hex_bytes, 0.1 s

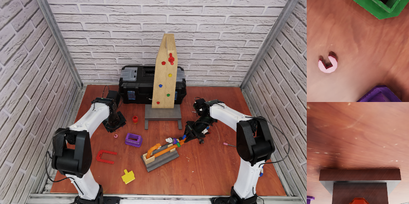R 177 813 408, -54 80 -27, 44 0 -90, 16. L -179 792 463, 5 99 14, 82 -13 56, 39. Camera 887, 1 78 63, 100 -1 0

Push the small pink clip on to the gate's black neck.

800800800800800800FFF8297F88048237EA775911
